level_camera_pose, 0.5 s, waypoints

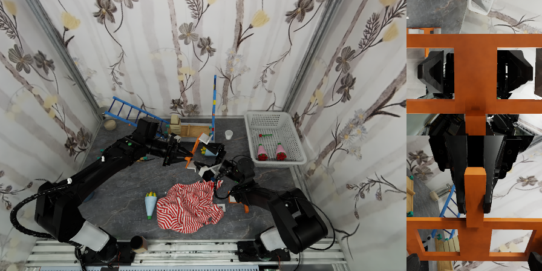R -10 644 429, -87 -14 48, 33 -88 34, 94. L -56 614 399, 94 33 -8, 34 -88 33, 14. Camera 891, 0 77 63, 100 0 0
R497661357413486548533412534094 L486653350594533492534412533014

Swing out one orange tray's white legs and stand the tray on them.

R491669354414483548535412531095 L486654349594533491534412533000
